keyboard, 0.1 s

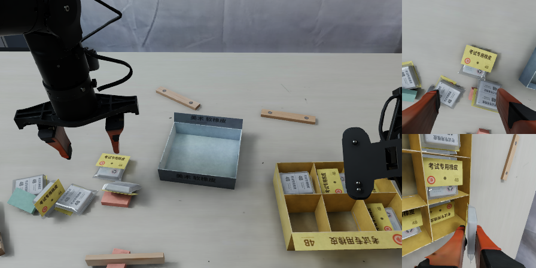R 256 379 330, 5 80 60, -1 -60 80, 11. L -172 391 370, 2 100 1, 99 -2 15, 66. Camera 476, -1 71 71, 100 1 0

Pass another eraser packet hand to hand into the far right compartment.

R> a1 f4 w1 q1 x11 L> d1 f8 w3 e3 x1
